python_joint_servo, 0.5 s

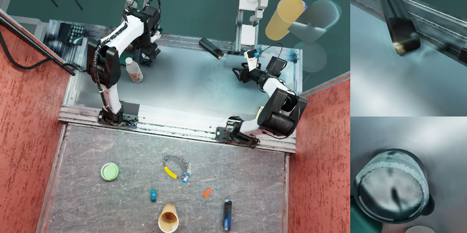R joints 163 111 91 -72 -5 10, -346 -205 99, 0 -9 -100, 48 87 -8, 92. L joints 164 89 39 -6 -46 -36, -346 276 77, -56 -59 -58, -63 76 -16, 58. Camera 123 11 949, -19 -3 -98, -14 99 0
right.servo_j([2.840, 1.933, 1.589, -1.255, -0.084, 0.183])
right.gripper.move(0.092)
left.servo_j([2.869, 1.554, 0.673, -0.097, -0.795, -0.625])
left.gripper.move(0.058)

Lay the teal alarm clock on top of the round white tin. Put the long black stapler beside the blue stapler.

right.servo_j([2.883, 1.948, 1.653, -1.289, -0.036, 0.162])
right.gripper.move(0.093)
left.servo_j([2.903, 1.673, 0.722, 0.038, -0.884, -0.711])
